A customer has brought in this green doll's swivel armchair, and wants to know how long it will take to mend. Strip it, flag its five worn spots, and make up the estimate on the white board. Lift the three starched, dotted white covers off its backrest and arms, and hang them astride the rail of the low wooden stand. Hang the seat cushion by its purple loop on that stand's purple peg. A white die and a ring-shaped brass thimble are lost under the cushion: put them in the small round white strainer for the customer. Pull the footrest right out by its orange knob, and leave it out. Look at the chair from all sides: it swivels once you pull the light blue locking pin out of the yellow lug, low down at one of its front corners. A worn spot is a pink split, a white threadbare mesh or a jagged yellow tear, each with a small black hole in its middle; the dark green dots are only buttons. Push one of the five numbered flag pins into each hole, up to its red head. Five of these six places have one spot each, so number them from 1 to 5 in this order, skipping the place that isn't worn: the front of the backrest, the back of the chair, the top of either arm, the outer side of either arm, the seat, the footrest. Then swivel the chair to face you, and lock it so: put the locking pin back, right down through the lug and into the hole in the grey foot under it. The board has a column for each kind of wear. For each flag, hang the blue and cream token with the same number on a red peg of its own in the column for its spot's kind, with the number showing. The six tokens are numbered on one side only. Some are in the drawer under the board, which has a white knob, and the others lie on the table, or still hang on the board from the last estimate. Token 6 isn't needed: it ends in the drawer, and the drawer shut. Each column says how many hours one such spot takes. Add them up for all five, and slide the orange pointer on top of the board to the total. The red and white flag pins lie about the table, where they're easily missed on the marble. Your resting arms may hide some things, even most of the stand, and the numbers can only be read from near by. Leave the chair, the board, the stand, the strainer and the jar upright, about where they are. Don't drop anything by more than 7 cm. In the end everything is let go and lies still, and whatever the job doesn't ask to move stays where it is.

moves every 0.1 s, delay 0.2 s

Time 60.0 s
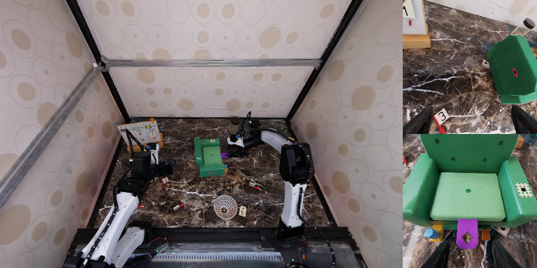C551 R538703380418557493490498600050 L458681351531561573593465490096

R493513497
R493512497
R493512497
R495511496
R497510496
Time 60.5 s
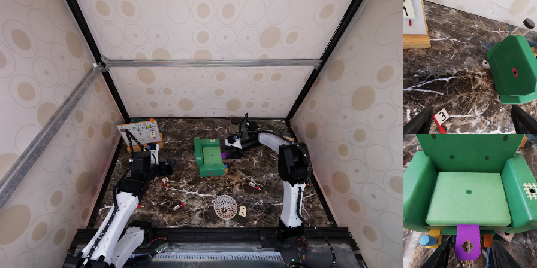C551 R535706379418557493491498600050 L458681351531561573593465490096

R499508497
R500507497
R500507496
R500507496
R500506497
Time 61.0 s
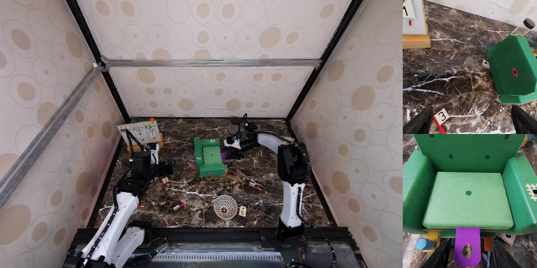C551 R534707379418556493491499600050 L458681351531561573593465490096

R500504498
R500502499
hold
hold
hold
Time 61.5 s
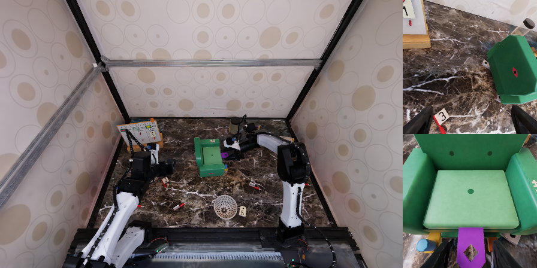C551 R534708378418557492491501600050 L458681351531561573593465490096

R501500500500500499460
R501500500500500499460
R501500500500500499468
R501500501500500500471
R501499501501500500471
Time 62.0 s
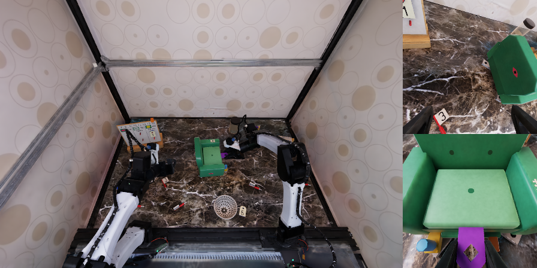C551 R534708378418557492491501600030 L458681351531561573593465490096

R501500501501500500471
R502496499500500499490
R503493497498500499490
R505486496
R507479496
R508471497498500499490
R509464498
R508459499499501501490
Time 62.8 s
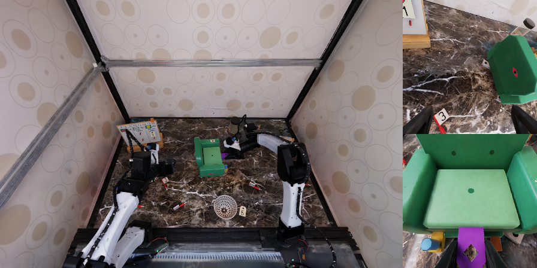C551 R535707377419558490491504599030 L458681351531561573593465490096

R509457499498503501490
R511454501494508500490
R512450503490513499490
R513449504483519498490
R514449503478524498490
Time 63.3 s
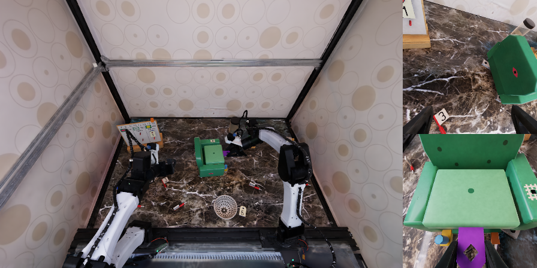C551 R537699377421560489495512599030 L458681351531561573593465490096

R516448504472530497490
R517446504468534497490
R518446507468537497490
R518448508468538498490
R518456509469539500490
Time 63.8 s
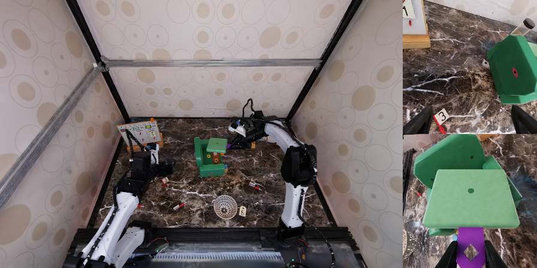C551 R541686380422563496529541586030 L458681351531561573593465490096

R518462510470539501490
R518471510471539502490
R518474512472539502490
R518476513473540503490
R518477514475540504490
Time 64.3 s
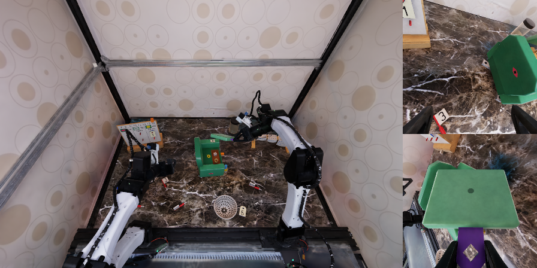C551 R546679382425567504562567540030 L458681351531561573593465490096

R518478514476541505490
R518481513475541506490
R518482513475541507490
R518483514476541507490
R519483514477541508490
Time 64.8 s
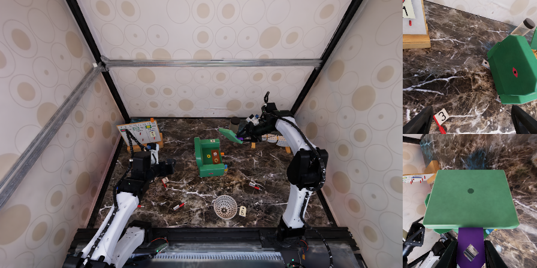C551 R551678385429569513566572479030 L458681351531561573593465490096

R519482514477542508490
R519481515478542510490
R519481515479542510490
R520481515479542511490
R520481515480542511490
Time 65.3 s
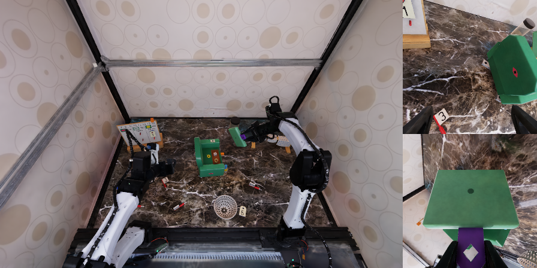C551 R555679389433572520539557427030 L458681351531561573593465490096

R520481514480542512490
R520482511481541512490
R519484520485533510490
R519486529490526508490
R517487539497515505490
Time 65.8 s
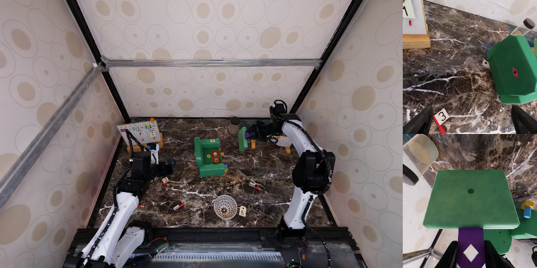C551 R560680393438573528492529405030 L458681351531561573593465490096

R515494542501507502490
R513499536501503501490
R511498528
R509493521503501501490
R508489516505501500490
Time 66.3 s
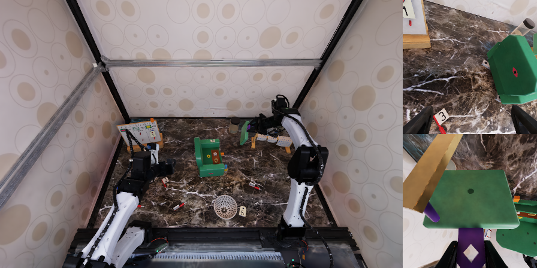C551 R564680408439572532480526405030 L458681351531561573593465490096

R506490509504501501490
R505490507504500501490
R505491506504500501490
R505492505504500501490
R505491505504500501490
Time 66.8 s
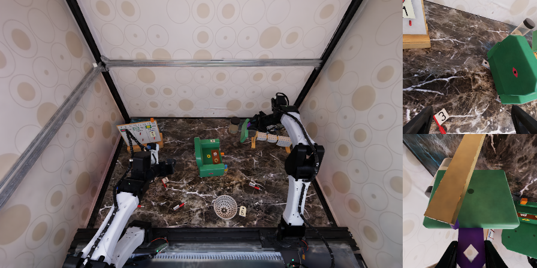C551 R565679411439572533480527406030 L458681351531561573593465490096

R505491505504500501490
R504491505504500501490
R502493504503500501490
R499495502
R499497502
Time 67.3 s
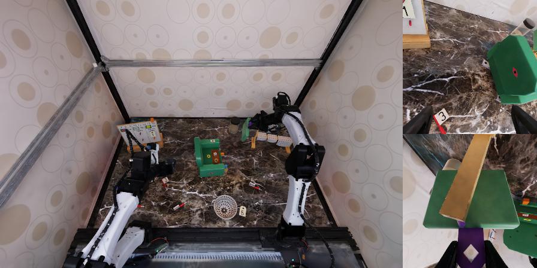C551 R567678412439572535479528406030 L458681351531561573593465490096

R499497502
R499498502
hold
hold
hold
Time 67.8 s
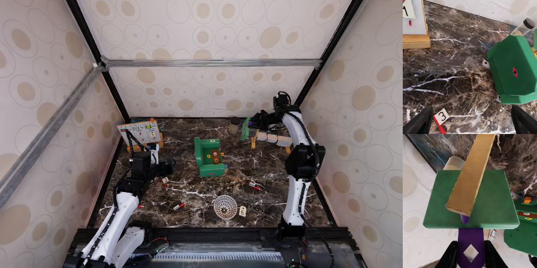C551 R566677412439571536479529407030 L458681351531561573593465490096

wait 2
R501506502
R502511506498500500490
R502511505
R504513506
R506512502497501500490
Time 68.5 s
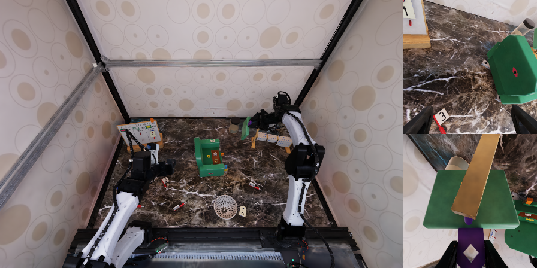C551 R566679414439570536479530407030 L458681351531561573593465490096

R506508502
R507507501
R508507501498502500490
R507507501
R508507500498502500490
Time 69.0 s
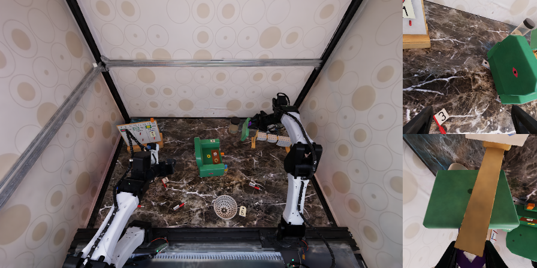C551 R568682415439571535479528406030 L458681351531561573593465490096

R509508500497502500490
R507508499497502500490
R505508499497501500490
R503506498
R502505498
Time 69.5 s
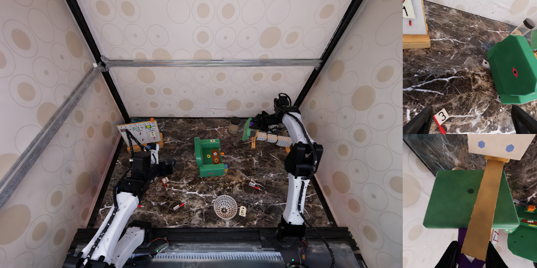C551 R570682415440571536477528407030 L458681351531561573593465490096

R502505498
R502504498
R502504498
R502503498
R501501498
hold
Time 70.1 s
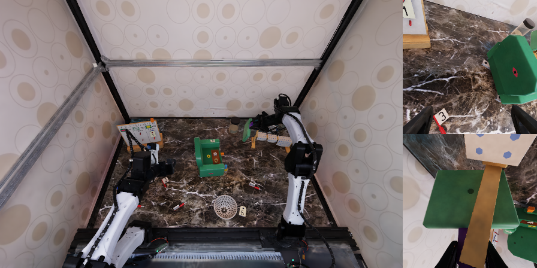C551 R570684415440572535477526406030 L458681351531561573593465490096

hold
hold
hold
hold
R501500500
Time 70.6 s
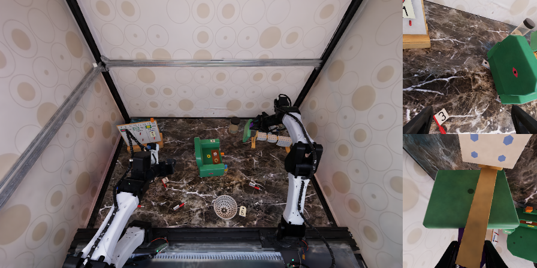C551 R571684415440572534477525406030 L458681351531561573593465490096

R502500500
R503500500
R503500499
R503501499
R503501499
R503501499
R504501498
R504502498
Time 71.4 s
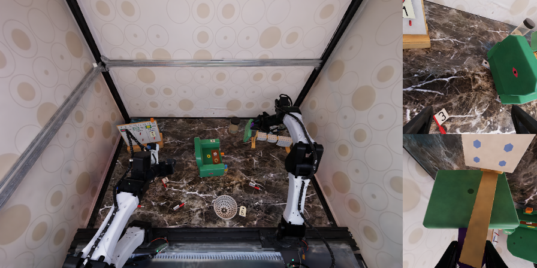C551 R572684415440572535477526406030 L458681351531561573593465490096

R504502498
R505502498500501500490
R505502498
R504502498
R502500499
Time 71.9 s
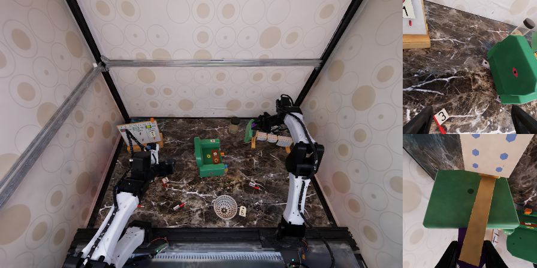C551 R573685414440572535477525406030 L458681351531561573593465490096

hold
hold
hold
R499497499
R499497499
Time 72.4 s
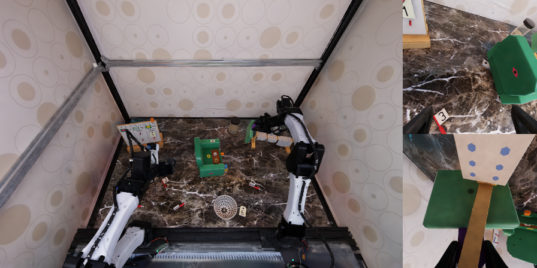C551 R574686415440572535476525406030 L458681351531561573593465490096

R500497499
R500497499
R500497499
R502498498
R505498498
R506499498
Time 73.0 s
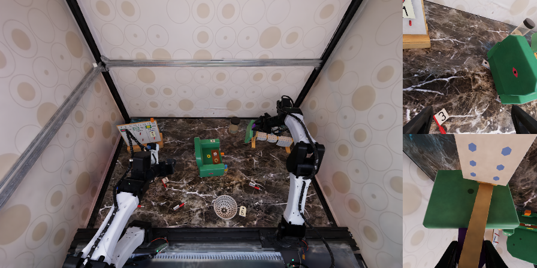C551 R574686414440572535476526406030 L458681351531561573593465490096

R508500498
R509500498
R509500498
R507500498
R504499498
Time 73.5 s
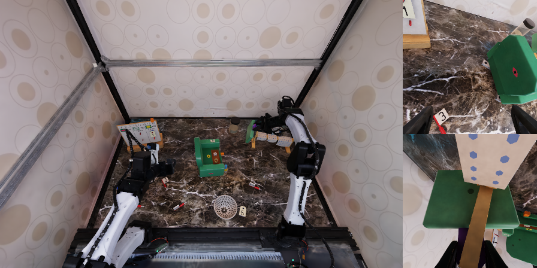C551 R576686414440572535476526406030 L458681351531561573593465490096

R503499498
R502499498
R502499498
R502499498
R501499499
R501498499
R500498499
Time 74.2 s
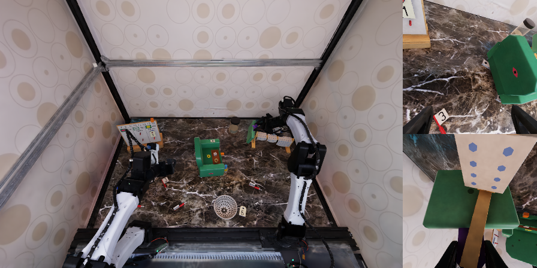C551 R577686414441572535476526406030 L458681351531561573593465490096

hold
hold
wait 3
R499499500501500501522
R499499500501500501522
R499499501501500501520
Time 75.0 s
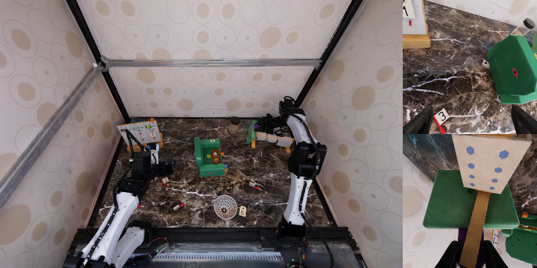C551 R577686414441572535476526406031 L458681351531561573593465490096

hold
R500503502
R501504502
R501504502
R501503502
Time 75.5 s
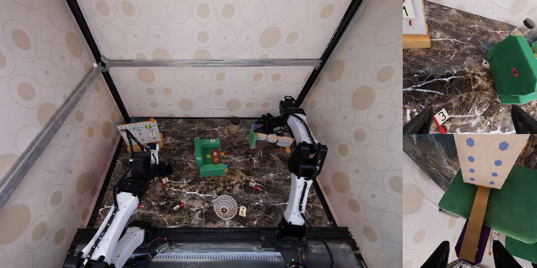C551 R577685413440572535476526406050 L458681351531561573593465490096

R501502502
R500502501
hold
hold
hold
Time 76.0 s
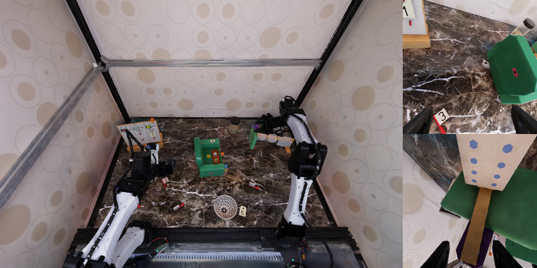C551 R577685414440571536476527407050 L458681351531561573593465490096

hold
hold
hold
hold
hold
